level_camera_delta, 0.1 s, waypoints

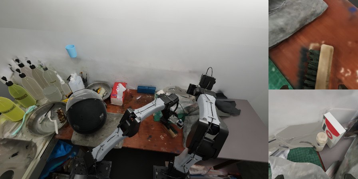R 441 591 548, 33 63 70, 91 -1 -41, 72. L 277 761 376, 42 85 -31, -75 14 -64, 62. Camera 837, 2 73 68, 100 -3 0

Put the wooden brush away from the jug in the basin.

R500500500500500500501 L503531497498499505501
